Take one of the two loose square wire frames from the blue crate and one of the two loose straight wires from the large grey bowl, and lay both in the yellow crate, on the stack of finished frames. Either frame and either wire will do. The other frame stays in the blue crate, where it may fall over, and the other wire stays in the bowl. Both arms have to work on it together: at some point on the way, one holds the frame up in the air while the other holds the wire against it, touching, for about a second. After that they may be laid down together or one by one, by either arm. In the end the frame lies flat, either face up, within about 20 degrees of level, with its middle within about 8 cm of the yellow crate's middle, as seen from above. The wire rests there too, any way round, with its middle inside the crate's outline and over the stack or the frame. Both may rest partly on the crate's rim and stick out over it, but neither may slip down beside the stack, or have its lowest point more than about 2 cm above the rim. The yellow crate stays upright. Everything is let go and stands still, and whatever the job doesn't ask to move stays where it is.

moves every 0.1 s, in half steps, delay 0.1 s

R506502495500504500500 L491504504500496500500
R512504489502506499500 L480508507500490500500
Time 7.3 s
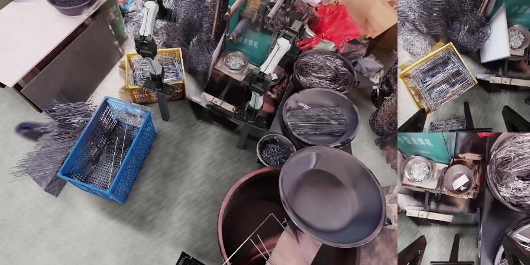C563 R627764504519588544592499461095 L465765572521588543591498459095

R525508474502514499494 L455518516500478500500
R539506461505522496494 L431524524500464500500
R549502449510530493490 L407530529503452500495
R554500442513534490493 L394530529506446501495
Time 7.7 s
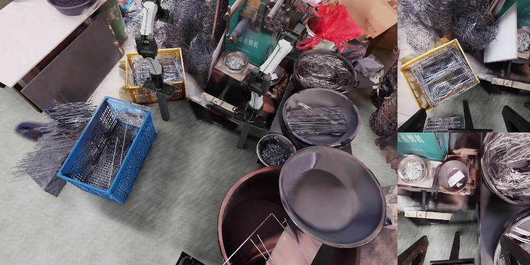C563 R631768499521589540588500453088 L458770575516589542595497470094

R554500438513538490490 L383530524508442501494
R554500438513538490493 L380526519510440503500
R549502439512538489489 L380524512510440503495
R547504435512538489492 L378524506511440504500
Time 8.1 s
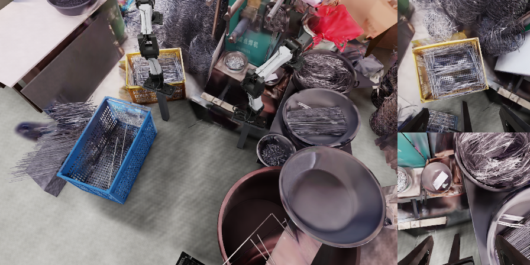C563 R639770487532587537576499435075 L440777578503590544600497500087

R541504435512536489490 L375524496511440504495
R542502432512538486493 L374524489509440506500
R534502432512536486490 L373524480509440506495
R532500432512536486493 L374524474509440506500
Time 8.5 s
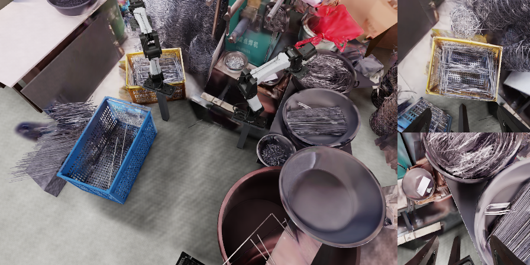C563 R645774474542585531560499420062 L421784576488590543595498532081

R527500433510536487490 L374528461508440507495
R524500432509536486493 L377528455506440505500
R517502432509536486489 L379530445505440506495
R513502430509538486493 L382532438505440506500
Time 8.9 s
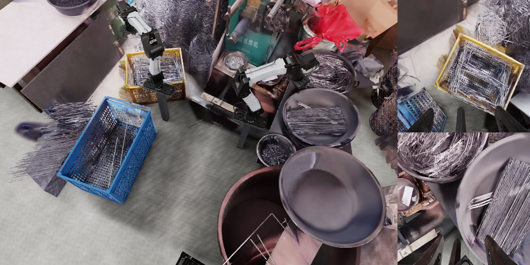C563 R648777461551583522541498409050 L401790569474589537580498560076

R510500430508538484490 L386536430504440505495
R509502431508536484493 L388540423502440506500
R504502432506536485490 L394538414502440506495
R502502432505536484493 L398538406502440506500
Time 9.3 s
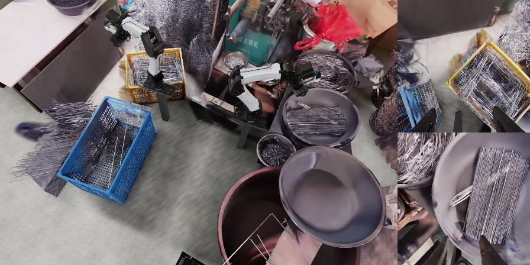C563 R648780447558581511520499402037 L384797557463589528557498582070

R499506438505534484491 L404536397502440506495
R497512442504530485494 L407538392499440506500
R500524460504522485495 L420538385499440506495
R504536472502516486500 L425540379499440506500
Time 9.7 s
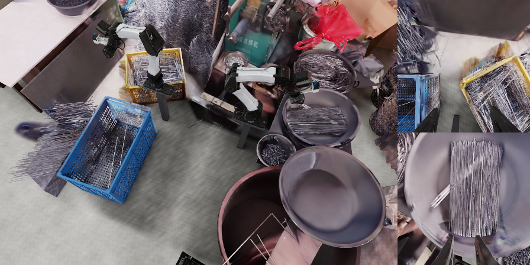C563 R646784436562579499500499400027 L370803540456589514528498596064

R509550488503508488500 L436540370499440506495
R514556495502504489500 L441538367499440506500
R518558497500502487500 L452538361499440506495
R520558497499500486500 L459538358496440505500
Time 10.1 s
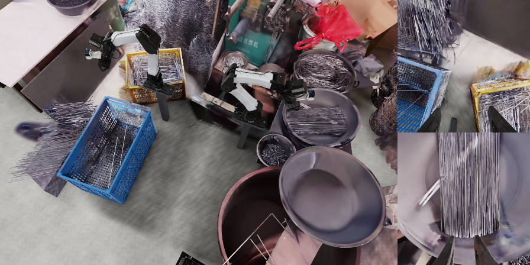C563 R644796434561579497495500400026 L360810519454589500496498600059

R520548497501500484500 L472540354496440505495
R522540496500500483500 L480540353496440505500
R523520498500500483500 L492540349496440505495
R523508498498500484500 L500540346496440505500
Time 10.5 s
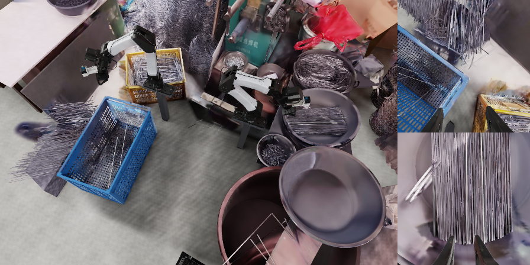C563 R644809434561579497494500400026 L357817496456588484465499594053

R522490499499500486500 L513540346495440504495
R519484498500500487500 L523540346495440504500
R516484498500500490500 L535540349497440502495
R513486500500500490500 L545540349496440501500
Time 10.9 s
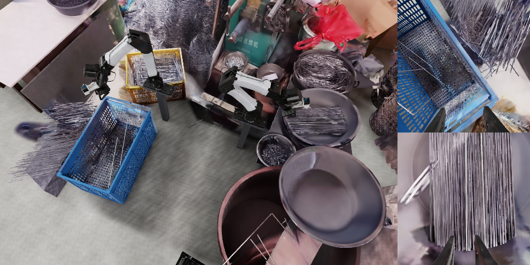C563 R645810433563578496494500400026 L359824472463588471437499578047

R511486502501500492500 L558542353496440501495
R510486500501500492500 L566542357494440502500
R508490501501500494500 L579542362494440502495
R507492502 L586542364496440501500
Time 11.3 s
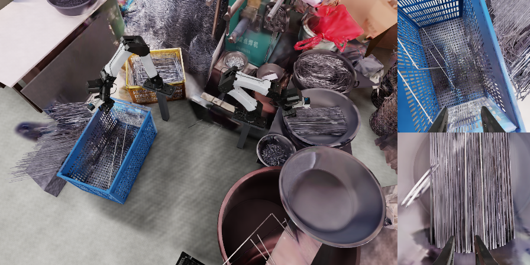C563 R646809433565576496494500400026 L368831449474588461416499554041

R504494502 L596542371494440499495
R502496499 L603540377494440499500
L599540392494446499500
L596544401493450500500
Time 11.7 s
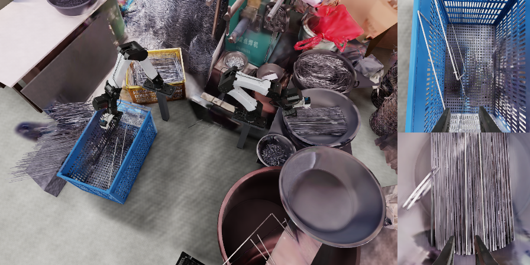C563 R646809433566575496494500400026 L384839429488588455403500525036

L572546426493462500500
L551548447493472500500
L527542470494484499500
L515534484496490498500
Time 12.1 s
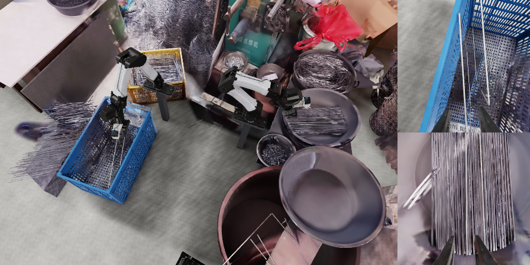C563 R647809434566575497494500400026 L394846419496588452400499507036

L512520489496494498500
L513510490496494498500
L514508492498494497500
L516508495499494496500
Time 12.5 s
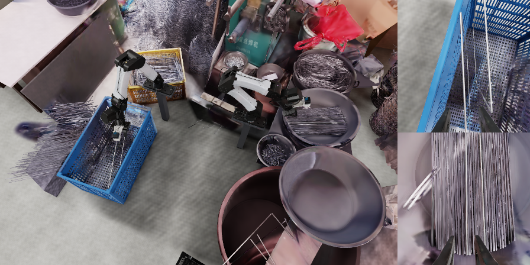C563 R647809434566575497494500400026 L394849417496587451400498506036

L518508497499494496500
L518508497499494496500
L516508498499496496500
L512506499
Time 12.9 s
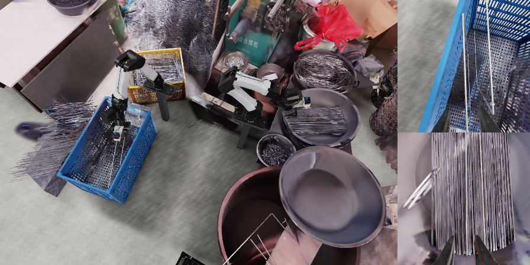C563 R647809434566575497494500400026 L395849417497587451400499504036

L506504501
hold
hold
hold
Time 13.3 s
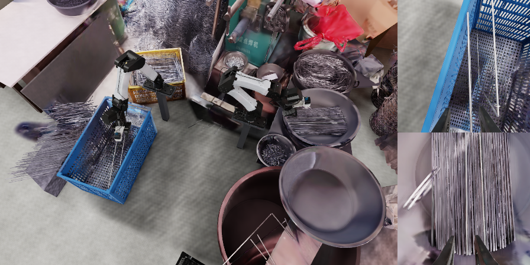C563 R647809434566575497494500400026 L396850417499587451400500503036

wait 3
R504504499 L497504500
R509508498 L496510501
R510510497 L496514501
R513512498 L494514502500498500500
R515516496 L492514503
R513518498 L491512502
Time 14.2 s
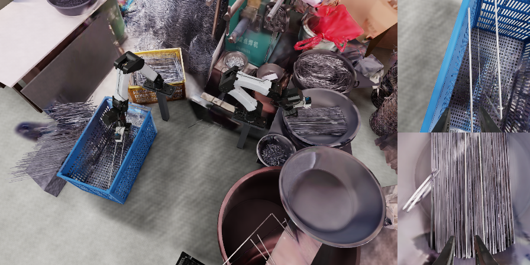C563 R648809433566575496494500400026 L397852417500587451400501503036

R513522498 L491512502
R510526497 L490512503
R510528497 L490512503
R509528498 L490512503
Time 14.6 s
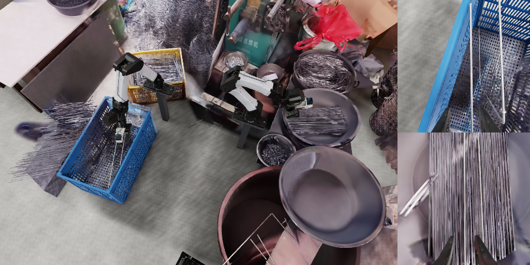C563 R650809433567574496494500400026 L396854417500587451400501501036

R510528497 L491514502
R509528498 L491512502
R509528498 L490514503500500500500
R510526497 L488512501
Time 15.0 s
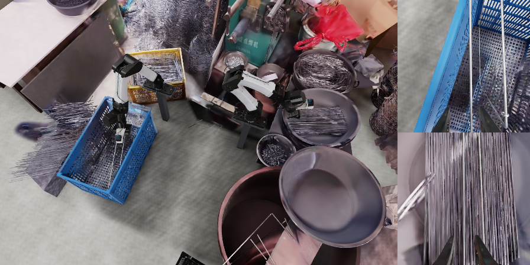C563 R652812432566575496494500400026 L396857417500587451400501501036

R509526498 L488512501
R509528498 L487510500498498501500
R509528498 L486510498
R507528500 L486508498
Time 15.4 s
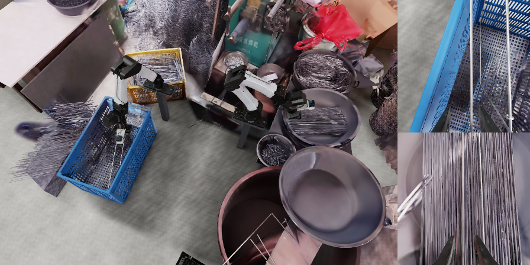C563 R654813432566575496494500400026 L396860418501588452400501501036

R507530500 L488502497
R508530501 L489498496
R507530500 L489494496
R507530500 L489496496
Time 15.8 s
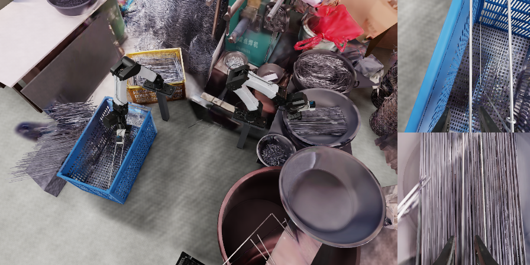C563 R656816432566575497495500400026 L395861418501588452400501500036

R506530498 L490496497
R506528498 L490496497
R506530498 L490496497
R506530498 L492496496
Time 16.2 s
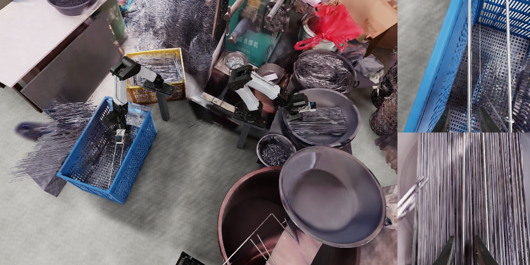C563 R657817431566575497496500400026 L395861418501587451400501500036

R504530499 L494496495
R504530499 L496496495
R504532499
R500534500
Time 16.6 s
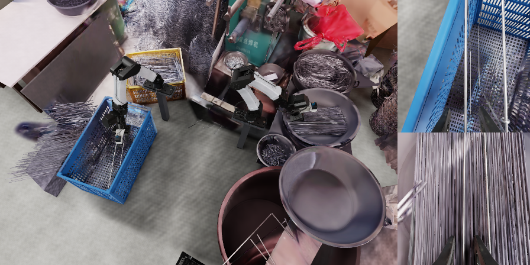C563 R660819431568574497496500400026 L394860418500587451400501500036

R500500500500500500500
R500500500500500500500
hold
hold
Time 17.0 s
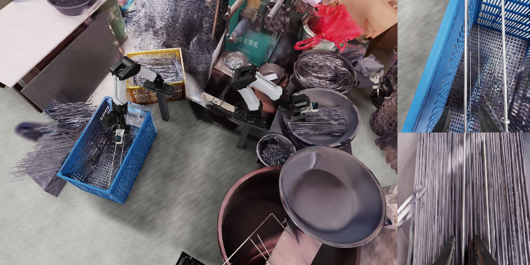C563 R661818431569572497496500400026 L394860418500587451400501500036

hold
R498502501500500500475 L500500500500500500464
R499502498500500500475 L500500500500500500464
R499502498500500500492 L500500500500500500487
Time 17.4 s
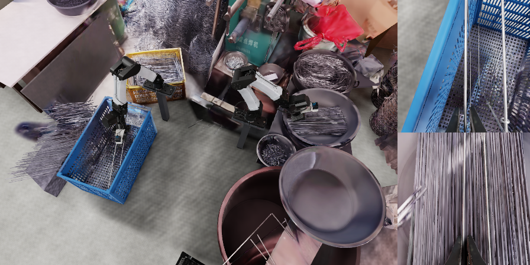C563 R661818431569572497496500400006 L394860418500587451400501501009

hold
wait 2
R498494501 L503490500
R498486501 L503480500
R498464501 L504446502
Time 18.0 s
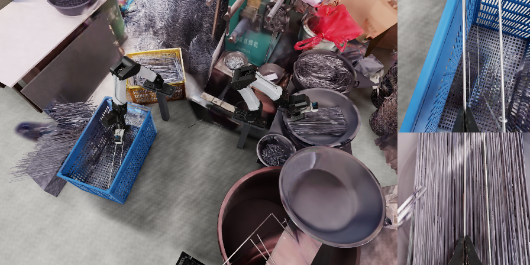C563 R661818431569572497496500400003 L393860418500587451400501501004

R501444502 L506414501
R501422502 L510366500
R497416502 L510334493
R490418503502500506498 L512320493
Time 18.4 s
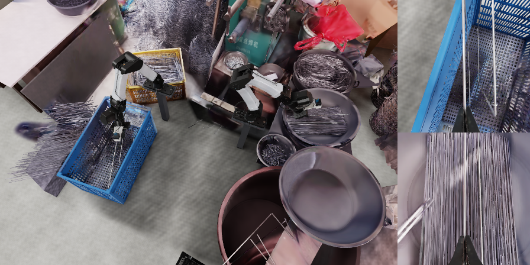C563 R663808431571570497496499400002 L394849418500588452400501501004

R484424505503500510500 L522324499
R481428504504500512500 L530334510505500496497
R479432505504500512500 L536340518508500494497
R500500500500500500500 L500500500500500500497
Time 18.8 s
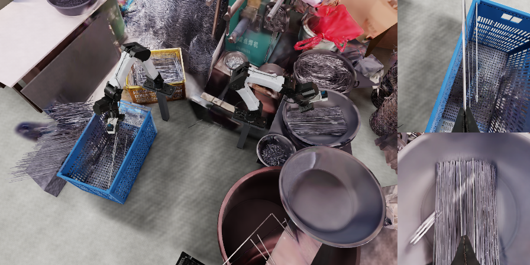C563 R664791431573568496496499400000 L394821415498585448400498499004

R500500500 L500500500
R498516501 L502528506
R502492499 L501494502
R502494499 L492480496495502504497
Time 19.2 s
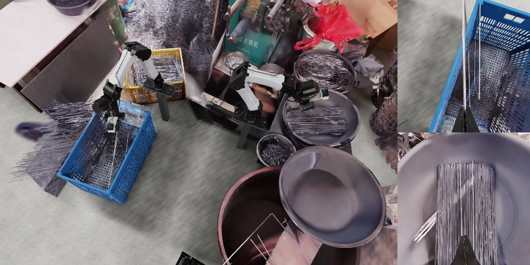C563 R664789431573569497497499400000 L395820415501586450400500499004

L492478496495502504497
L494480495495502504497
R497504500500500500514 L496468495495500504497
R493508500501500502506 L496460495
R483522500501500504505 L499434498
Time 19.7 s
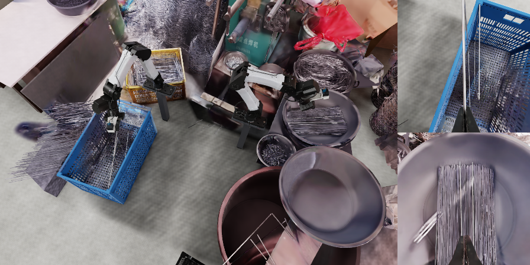C563 R664789431573568497497498400006 L395820415500586449400500499004

R473536500 L507412502
R460556503502498509508 L512384506497502502497
R455568503503498510507 L516368511
R455570503503496510509 L522366513503504500497
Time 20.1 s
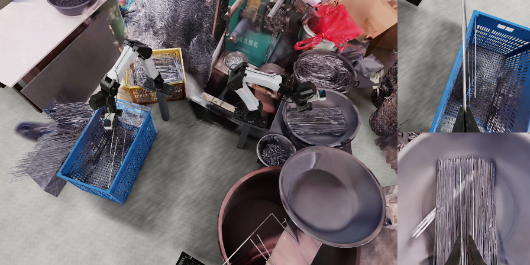C563 R660793431572569497497498400010 L394807414499585447400498499004

R454570505503496510506 L530372520506504498497
R459564505503496510508 L532382526509504496497
R462560506503494508506 L531386532511506494497
R470548507503496508505 L528400531511506494497
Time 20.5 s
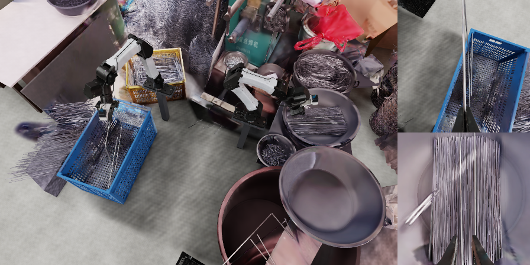C563 R654802431569572498498499400021 L396784413497583444400496499004

R476540505503496508500 L526420528512506493497
R488526507504496505500 L521462522516504491497
R489522506 L516490518520504490497
R489522506 L512512516518504491497
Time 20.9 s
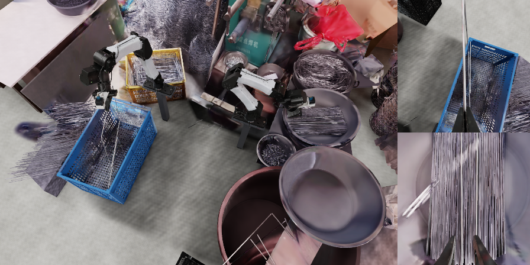C563 R651805431568573499499500400024 L398766415496582443400495499004

R491520504 L508516511514504495497
R491520504 L506516511510504497497
R491518504 L502514506506504498497
R492514503 L500512503506504498497
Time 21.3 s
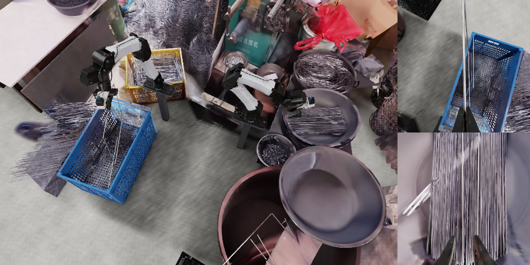C563 R651806431567574500500500400024 L400767416499585447400498500004

R496508501 L500510500504504499497
R497504500 L500510500
R498504501 L500510500
L498508501
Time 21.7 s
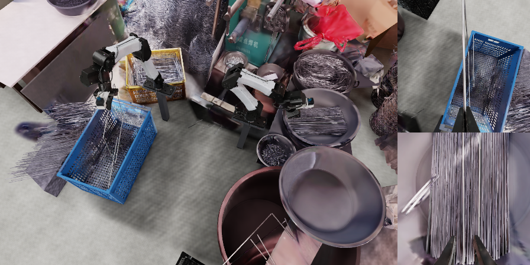C563 R650807431567574500500501400024 L400767416498585448400498501004

L497508500
hold
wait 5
R502506499
R504510499
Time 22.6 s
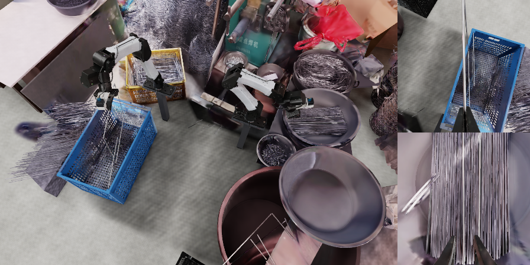C563 R650808431567575501500501400024 L400768417498586449400499501004

R507512500
R513510498
R516508495
R518506494496502495500
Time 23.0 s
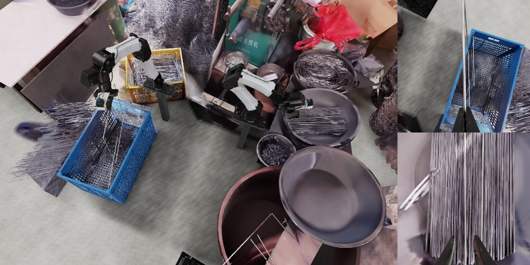C563 R649811432565576502500502400024 L400768416498586449400498501004

R518506494496502495500
R520506493496502495500
R520506493496504495500
R520506493496504495500
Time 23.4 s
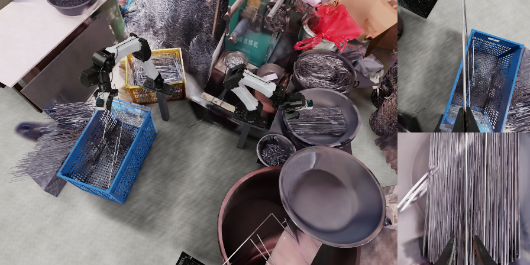C563 R650813432564576502501502400024 L399768416498586449400498501004

R520506493496504495500
R520504490496504495500
R520506490496504495500
R521506492498504494500
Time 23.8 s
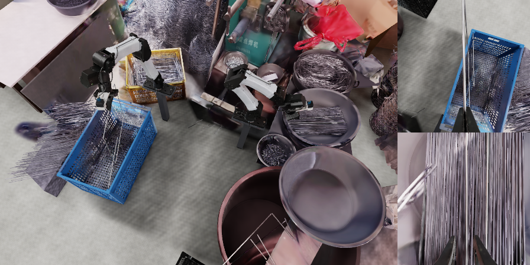C563 R652815432564577501501501400024 L399768416498586449400498501004

R520506493498504494500
R520506493498502494500
R520504493495502494500
R520504493495502494500
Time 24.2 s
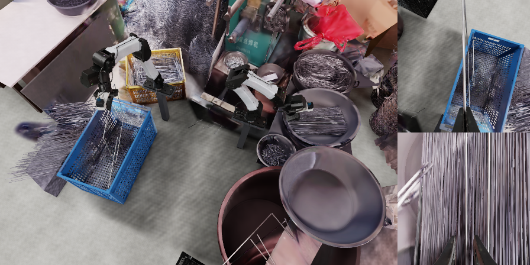C563 R653818432564577501500502400024 L399768416498586449400498501004

R516506495496502495500
R512510493
R500500500500500500500
R500500500
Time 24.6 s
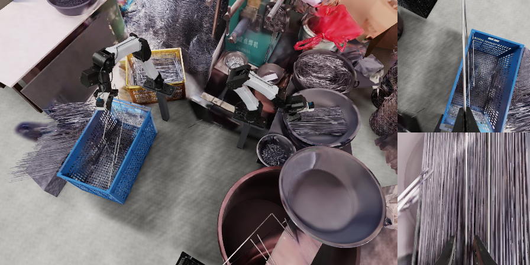C563 R655818432566575501501501400024 L399768416498586449400498501004

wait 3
R499504498
R499506498
R499506498
R499506498
R499506498
R500506500
R500506500
R499506498
R497504500
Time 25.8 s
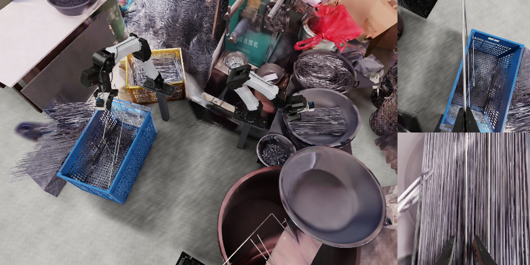C563 R655818432567575501501501400024 L399768416498586449400498501004

R497504500
R497504500
R497506500
R497504500
R498504501
R498502501
R498502501
R497502500
R497502500
R498502501
R498504501
hold
R497502500500500500476
R497502500500500500476
R497504492497504500492
